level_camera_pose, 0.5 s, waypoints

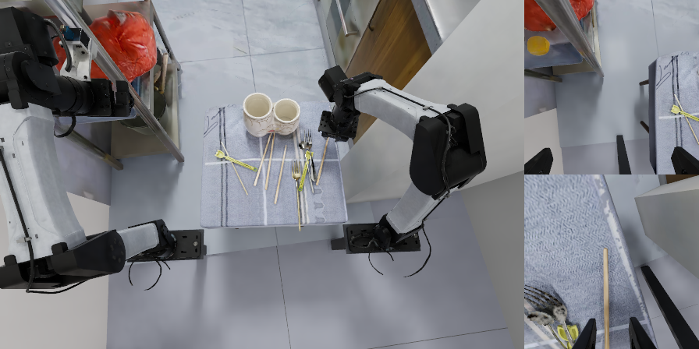R 220 755 354, 3 100 -1, 96 -3 -27, 28. L -322 494 313, -3 89 46, 100 2 2, 95. Camera 804, 1 96 30, 100 -1 0
R555689338503600499596497473028 L420624328497589546600502502095

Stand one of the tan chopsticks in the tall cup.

R554692339500600498596500472028
